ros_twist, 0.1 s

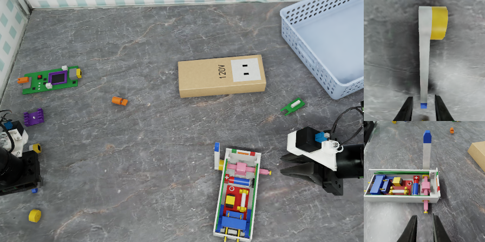R 239 -128 82, 12 83 -54, 99 -13 1, 21. L 207 406 24, 2 0 -100, 29 -96 1, 29. Camera -1 5 713, 47 11 -88, 6 -99 -9

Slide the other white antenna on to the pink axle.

right_twist: {linear: {x: 0.000, y: 0.000, z: 0.000}, angular: {x: 0.00, y: 0.00, z: 0.00}}
right_gripper: {position: 0.022}
left_twist: {linear: {x: 0.003, y: 0.001, z: -0.011}, angular: {x: 0.00, y: 0.00, z: 0.00}}
left_gripper: {position: 0.028}
